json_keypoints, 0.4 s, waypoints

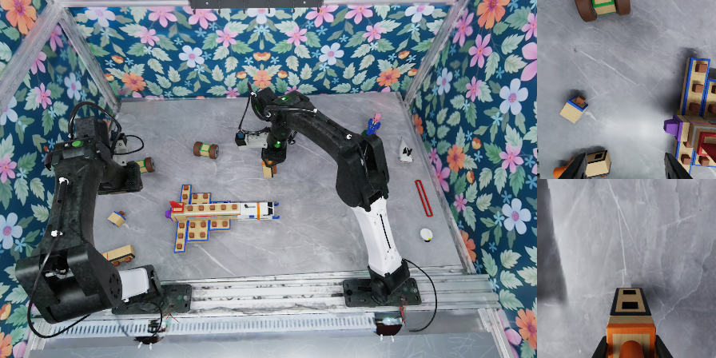R 381 -14 110, 3 20 -98, 99 -10 1, 31. L 256 360 182, 28 3 -96, 7 -100 -1, 53. Camera -148 10 877, 51 -2 -86, -3 -100 1
{"right": {"points": [377.5, -38.1, 227.6, 355.5, -11.1, 110.0, 406.1, -16.3, 110.4]}, "left": {"points": [222.7, 356.3, 297.4, 258.5, 323.7, 181.7, 253.2, 396.8, 182.6]}}

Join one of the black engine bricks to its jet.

{"right": {"points": [377.2, -33.2, 209.1, 362.8, -4.5, 93.1, 382.8, -4.4, 92.4]}, "left": {"points": [212.6, 359.3, 290.4, 234.1, 326.4, 171.2, 223.9, 398.9, 171.9]}}
